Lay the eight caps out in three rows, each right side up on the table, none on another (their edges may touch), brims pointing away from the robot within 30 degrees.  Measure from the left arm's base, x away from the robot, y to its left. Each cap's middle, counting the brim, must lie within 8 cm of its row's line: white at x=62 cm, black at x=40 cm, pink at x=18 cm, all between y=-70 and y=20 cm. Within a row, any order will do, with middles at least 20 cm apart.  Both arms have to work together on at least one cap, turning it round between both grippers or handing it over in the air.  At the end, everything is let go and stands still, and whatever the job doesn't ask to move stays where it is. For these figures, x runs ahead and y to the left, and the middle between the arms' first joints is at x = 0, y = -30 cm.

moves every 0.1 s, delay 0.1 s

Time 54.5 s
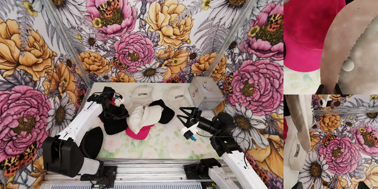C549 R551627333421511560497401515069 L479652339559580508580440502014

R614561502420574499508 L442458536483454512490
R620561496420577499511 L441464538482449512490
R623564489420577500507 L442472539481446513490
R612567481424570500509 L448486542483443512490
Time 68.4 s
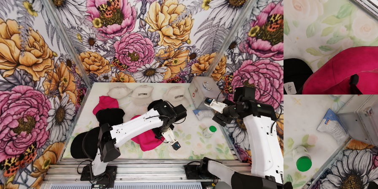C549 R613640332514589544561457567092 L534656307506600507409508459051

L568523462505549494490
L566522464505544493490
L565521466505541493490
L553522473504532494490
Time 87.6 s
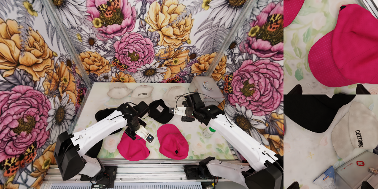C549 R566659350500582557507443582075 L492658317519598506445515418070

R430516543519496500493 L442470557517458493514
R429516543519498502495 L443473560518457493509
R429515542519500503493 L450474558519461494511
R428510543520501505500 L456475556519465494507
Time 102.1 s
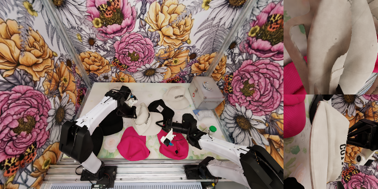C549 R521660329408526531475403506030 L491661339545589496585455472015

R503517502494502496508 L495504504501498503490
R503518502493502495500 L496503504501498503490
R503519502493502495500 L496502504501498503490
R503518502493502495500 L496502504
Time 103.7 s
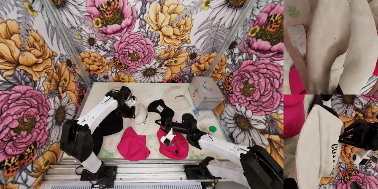C549 R521661329409527530474404508051 L489664340539592498589461474015

R501504500 L505496498500502497490
R501504499 L505496497499501497490
R501504500 L504496497499501497490
R501504500 L504496497499501497490
R501503500 L503497498
R501503499 L502497498
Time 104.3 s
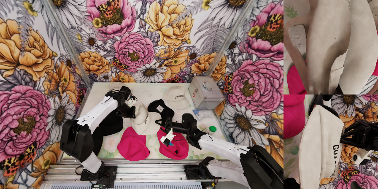C549 R521662329409527530474404508051 L489663340541591498588459474015

R501503499 L501498499
R501502499 L500498499
R500502499
R500502499
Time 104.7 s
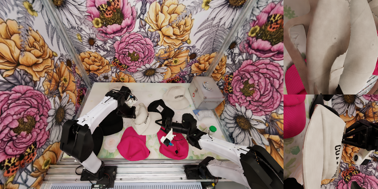C549 R521662329409528531473404509051 L490663340542591497587458474015

hold
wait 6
R500500500500500500490
R500499500500500500490
R504498499
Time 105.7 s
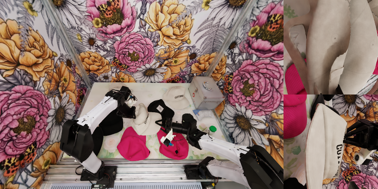C549 R521662329409528531473404509044 L490663339542591497587459474015

R507498498
R515495494500499500507
R522491491501498500507
R526489487501497501509
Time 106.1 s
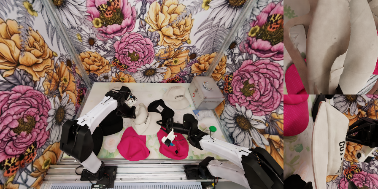C549 R526662330410529533473404509048 L490663340542591497587459474015

R526491484500496500505
R520497483498496500505 L501498501499496502490
R514500484497495500500 L502495502498491503490
R506503489491497501500 L505489506496479506490
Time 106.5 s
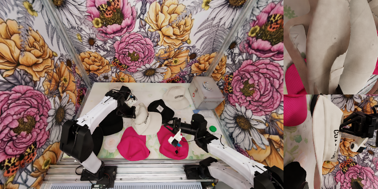C549 R533658327410527534474404507055 L490662340542591498588459476015

R501503494486500501500 L506485509494467509490
R498502501474506503500 L510485519493454509490
R497500507462512506500 L510489528493444509490
R497497516450520508500 L508500544493437507490
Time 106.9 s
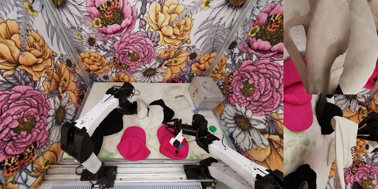C549 R534661327411533532476407527055 L494652345537592511592462507015

R497498520440526509500 L506512555493432505490
R497501521435531509500 L505523565495432502490
R498503521432535509500 L504527570498432500490
R499505519432539509500 L505532578502436497490
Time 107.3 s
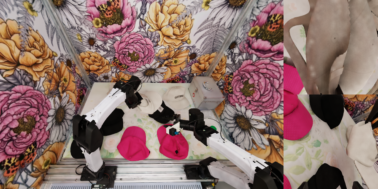C549 R533661332416542533493430571055 L497653360526594523576465556015

R500506519432541509500 L506535583505439496490
R501506519435544508505 L506542582506445495490
R501506519436546507505 L504546579507449495490
R501505517440549506500 L502550564505459497490
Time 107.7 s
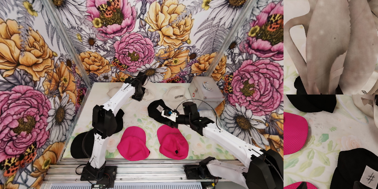C549 R532663338426559532535493593060 L503662388514591538529459587015

R501504517442551506500 L498551551503467499490
R502505516445554504500 L494548532500478502490
R502505517448555503500 L492545517498485504490
R502504516451557502500 L491537506497491505490
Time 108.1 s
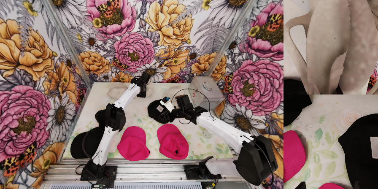C549 R531664344437572530569533564060 L505672400509589544507456589015

R503504515454559501500 L491529503498493505490
R503504515458561499500 L492525503498495506490
R504504515461562497500 L492525503498496506490
R504504514464563495505 L492524503498496506525
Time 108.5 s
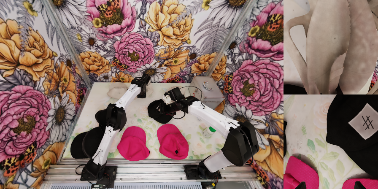C549 R530666353455585526587548492060 L504674401507590543504456590015

R506504513467564494505 L492524502498496506525
R507505512471565492500 L492524502498496506521
R508505511474565491500 L493526501497496506500
R509505509478561490500 L494524500497497505500
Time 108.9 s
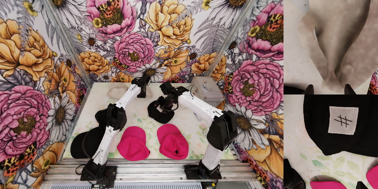C549 R529667361471593522571536439064 L504675401505590544504456590039

R510504506482556489500 L496517499498498503500
R511503501487544490500 L497508498
R511501497490534490500 L499505498
R510500493493522492500 L500501498
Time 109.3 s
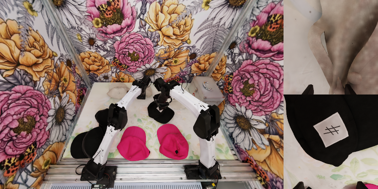C549 R529669367487597518534521408064 L502680402501591542503458591039

R509499493495513494500 L501497500
R508500492497507495500 L501497500
R506499494498504496500 L501496500
R505499496498503497500 L501496500
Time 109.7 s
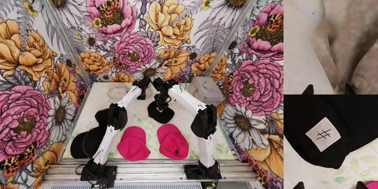C549 R531669367492598516521517404064 L502681401501591541503459591039

R504499495498502497500 L501495500
R503499497499501497500 L502493501
R501500498 L502492501
R501501499 L502492501
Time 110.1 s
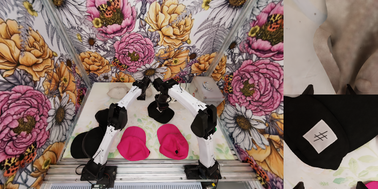C549 R532669366495599515520515403064 L502682401500591541503459591039

R500501500 L502492501
L501492501
L501492501
L501492501
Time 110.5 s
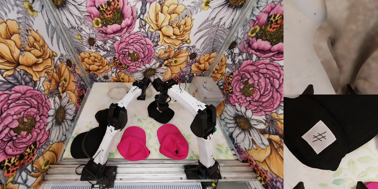C549 R532669365496599514520515403064 L502682401500591541503459591039

L501493501
L501494501
L501497500
hold
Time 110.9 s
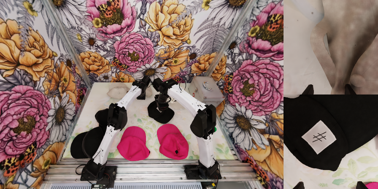C549 R532669365496599514520515403064 L502680402501591542503458590039

hold
L500502499
L500503499
L500503499
R500505501 L500499498
R499509502 L500496497
R498522503500501501500 L500484495501500500500
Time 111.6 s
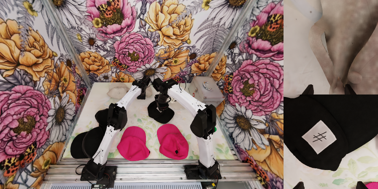C549 R532669366496599515520516403064 L502679401501591542503458590039

R498534503 L499473493502500499500
R498539503500502501500 L495461488504504501513
R496537505502502502500 L491454483504509503513
R496532505502502502500 L483462476503521510515
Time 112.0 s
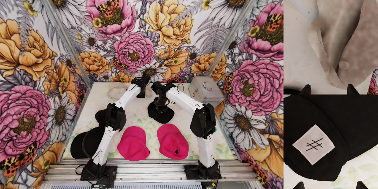C549 R532679365497599513520514403064 L501669399503589545504455589051

R496527504502501502500 L478471474504531516508
R496524504 L470489470502544525509
R498524502 L466498472501553530505
R498524500 L462502475502558533507
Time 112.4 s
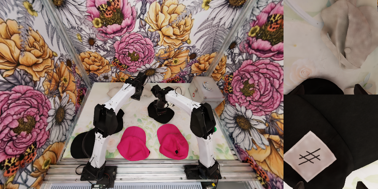C549 R532685366496599515519516403064 L494660387503589545536457583062

R499523499 L460503477502561534505
R500521497 L461502475501563535507
R500519496 L463499475501565535505
R500516496 L462499474501565535507
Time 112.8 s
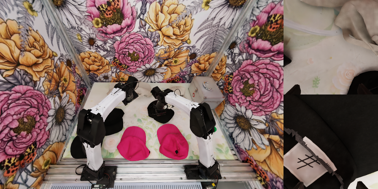C549 R531689367495598517519517403064 L478660375500591542589481542072

R501514496 L461501473500564535505
R501514495 L461502472499564535507
R502514494 L462503472498563535500
R502514494 L462504472497563535507
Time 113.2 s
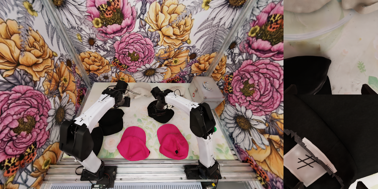C549 R531689368494598517519518403064 L466659365497591542599508492079

R502514493497501499500 L462504471496562534500
R501512494 L461504471495562534506
R501509495 L461504469494561534500
R501507495 L465506470493556531506
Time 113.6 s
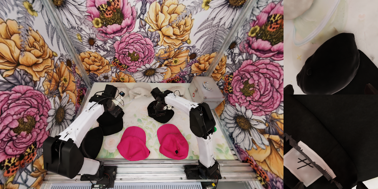C549 R531691368494598518518518403064 L450657354491589544567538436088

R501505495 L469507471491551529500
R501503495 L479509479491540522500
R501502495 L486510484492531517500
R501501496 L494512491493521510500
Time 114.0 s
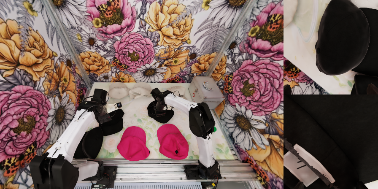C549 R531692368494598517517518403064 L440655347487589544526546415092

R502501496 L498512494494513505500
R501501496 L500511497496507502500
R501501496 L501510498496504500500
R501501496 L501510498496503500500
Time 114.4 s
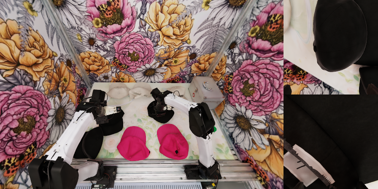C549 R531692367495598517518518403064 L439656345487589544516546412092

R501501496 L501509499497502500500
R501500497 L501509499497501500500
R501500498 L500508499
L500506501
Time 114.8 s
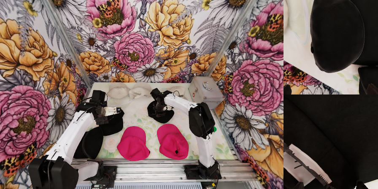C549 R531693367495599516518517403064 L440657345488590543514544411092

L500504501
L500503501
hold
hold
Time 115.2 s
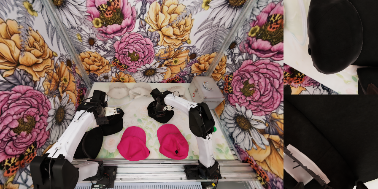C549 R531693366495599516518516403064 L440658345488590541514543411092

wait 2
R501504499
R501509497
R501509495
R501506496
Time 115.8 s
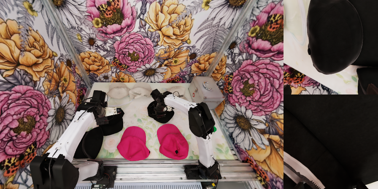C549 R532695365496599514518514403065 L440658345488590541514543411092

R499502498503500501483
R499500500503500501483
R498499504504500501472
R497498509505500501481
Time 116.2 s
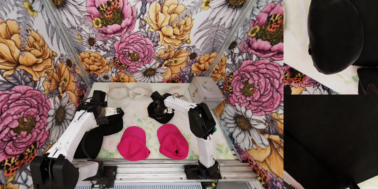C549 R532696361496599511519511402041 L440658345488590542514543411092

R498499510505500501460
R499500509505500500469
R499500509505500500470
R499500509505500500470
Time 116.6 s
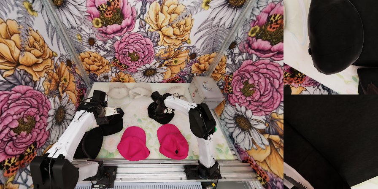C549 R532696361495599511519512402030 L440658345488590542515543411092

R499500509505500501470
R499500509505500500490
R499500509505500500490
R499500509505500500490
R499500509505500500490
R499500509505500501490
R499500509505500500490
R499500509505500500490
R499500509505500500490
R499500509505500500490
R499500509505500500490
R499497509505500501490
R499495509505500500490
R499484509505500500490
R499474509505500500490
R504456510505496500490
R507439514507491501472
R517423520509480501476
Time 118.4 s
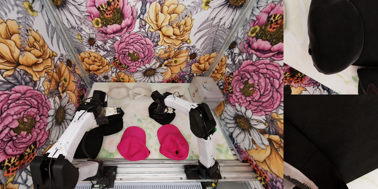C549 R534692359498600506521506403020 L440658345488590542515543411092

R526410524511470501480
R535405528512458501480
R539406526512449500480
R530423521512440499490
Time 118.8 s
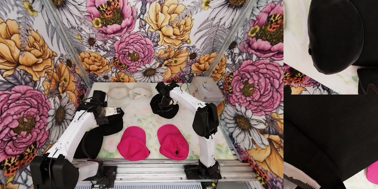C549 R541676363497600506545507411020 L440658345488590542515543411092

R521440517511434498490
R509462516510430497490
R501475519510428497490
R491488523510426498490
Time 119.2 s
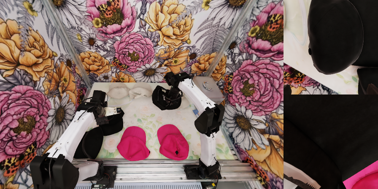C549 R548662366494600506591508459020 L440658345488590542515543411092

R485493525511426499490
R473499527513426501490
R466504527514426502490
R457511526514429503490
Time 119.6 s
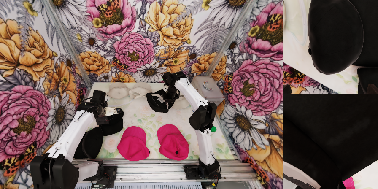C549 R545668367495600499596506526020 L440658345488590542515543411092

R451515527514432505490
R457520528512445506490
R465523529511456506490
R476524526508472505490
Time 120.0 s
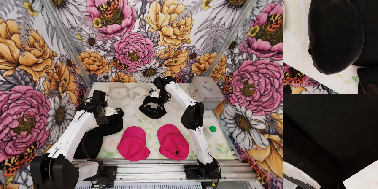C549 R535681368496600492567508574020 L440658345488590542515543411092

R483524525506483505490
R485517524507490505490
R486511523507494506490
R500500500500500500490
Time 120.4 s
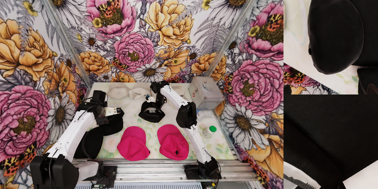C549 R535691368499599487558511581020 L440658345488590542515543411092

R500500500
hold
hold
hold
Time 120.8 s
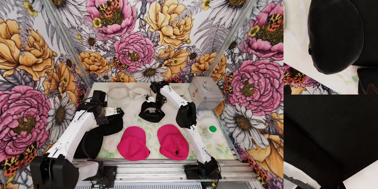C549 R535691368500599487558510581020 L440658345488590542515543411092

R500500500500500501520
R500500500500500501520
R500499500500500501517
R496493508504500503500
R496493510505500503500
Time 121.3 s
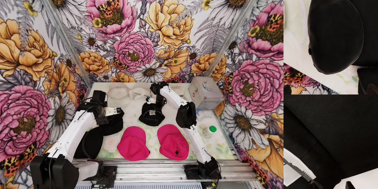C549 R536693366502599483558513581038 L440658345488590542515543411092

R495493509505500503500
R495493509505500503500
R495494508504500502500
R496494508504500502500
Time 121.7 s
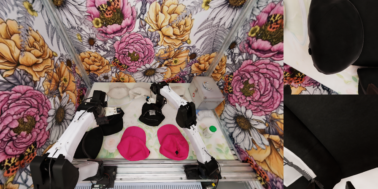C549 R536692366501599484558513581038 L440658345488590542515543411092

R497496506503500502500
R500502502
R500502501
R500502500
